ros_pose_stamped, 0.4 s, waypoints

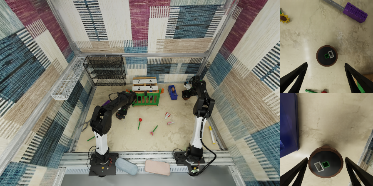R 525 -426 50, 24 5 -97, 19 -98 0, 92. L 323 207 98, 6 43 -90, 99 -13 0, 92. Camera -124 30 897, 64 1 -77, -1 -100 -2
right_pose: {position: {x: 0.5246, y: -0.4264, z: 0.0498}, orientation: {x: -0.987, y: -0.097, z: -0.124, w: 0.013}}
right_gripper: {position: 0.0916}
left_pose: {position: {x: 0.3231, y: 0.2071, z: 0.0981}, orientation: {x: -0.733, y: -0.643, z: -0.167, w: 0.145}}
left_gripper: {position: 0.0917}

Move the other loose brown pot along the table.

right_pose: {position: {x: 0.5243, y: -0.4271, z: 0.0515}, orientation: {x: -0.987, y: -0.096, z: -0.125, w: 0.011}}
right_gripper: {position: 0.0884}
left_gripper: {position: 0.0926}
